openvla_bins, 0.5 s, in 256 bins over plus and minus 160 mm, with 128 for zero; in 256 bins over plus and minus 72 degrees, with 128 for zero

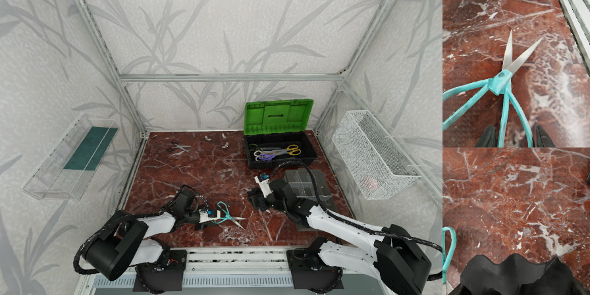R 155 214 817, -50 0 87, 83 -29 48, 77. L -23 326 813, 85 31 44, -1 83 -56, 33. Camera 879, -1 -63 -77

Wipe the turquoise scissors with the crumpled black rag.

134 130 129 143 114 146 100 122 31 180 117 134 155 0
